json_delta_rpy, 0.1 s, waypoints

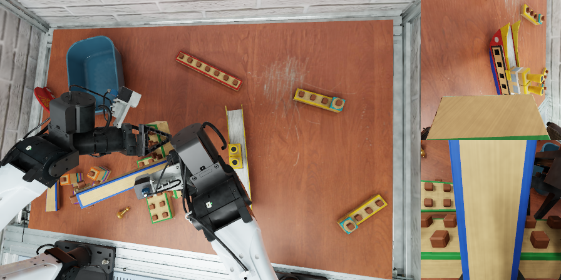R 304 -4 171, 10 70 -70, 91 23 36, 31. L 366 43 159, 18 -71 -68, -11 -70 70, 93. Camera 318 -181 696, 9 17 -98, 7 -98 -17

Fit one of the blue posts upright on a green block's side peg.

{"right": {"position": {"x": 0.8, "y": -0.5, "z": 0.0}, "rotation": {"roll": -0.3, "pitch": 0.1, "yaw": -0.4}, "grip": 0.00}, "left": {"position": {"x": -1.0, "y": 0.0, "z": -1.3}, "rotation": {"roll": 0.0, "pitch": 0.4, "yaw": -0.1}, "grip": 0.57}}
